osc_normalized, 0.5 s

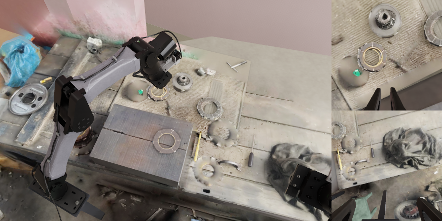R 273 -355 322, 48 1 -88, -1 -100 -2, 92. L 498 157 159, 35 -6 -94, -30 -95 -5, 16. Camera 8 -110 861, 47 24 -85, 45 -89 0

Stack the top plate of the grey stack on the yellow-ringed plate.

[0.000, 0.000, 0.000, 0.000, 0.000, 0.000, -1.00, 0.213, 0.181, -0.187, -0.014, -0.004, -0.059, 0.81]
